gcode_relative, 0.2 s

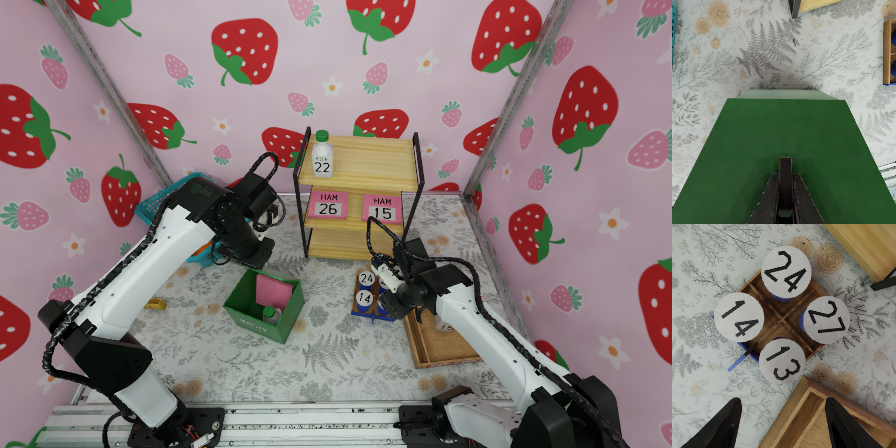R 256 -208 111, 31 16 -94, 60 -80 6, 59. L 289 118 239, 16 -5 -99, -36 -93 -1, 9. Camera -52 -59 791, 63 0 -77, -1 -100 0

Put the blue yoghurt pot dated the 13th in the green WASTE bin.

T1 G91 G1 X3.7 Y-1.5 Z-4.3 A0.1 B0.4 C0.6 S60.0
T2 G91 G1 X0.0 Y0.0 Z0.0 A0.0 B0.0 C0.0 S2.4
